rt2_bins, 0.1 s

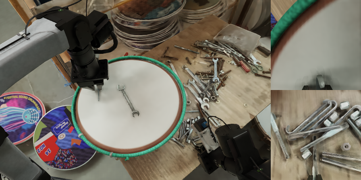R 194 -151 14, 43 44 -79, 65 -75 -6, 5. L 297 185 168, 3 2 -100, 25 -97 -1, 20. Camera -8 -26 655, 53 15 -84, 15 -98 -8

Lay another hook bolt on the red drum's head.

0 125 125 131 130 126 128 255 127 129 137 125 121 127 199
